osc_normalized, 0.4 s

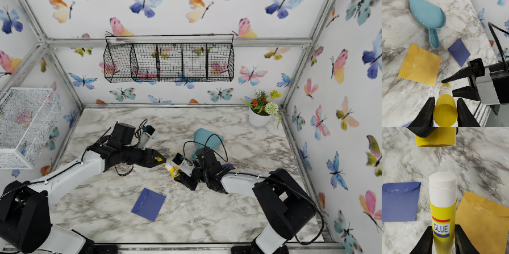R 275 -6 80, 27 76 -59, 92 -38 -7, 24. L 301 57 165, 23 -75 -63, -50 -64 58, 25. Camera -126 -58 876, 64 0 -77, 0 -100 0

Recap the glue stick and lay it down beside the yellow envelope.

[0.000, 0.000, 0.000, 0.000, 0.000, 0.000, 1.00, 0.001, -0.003, 0.002, 0.000, 0.000, 0.000, 1.00]
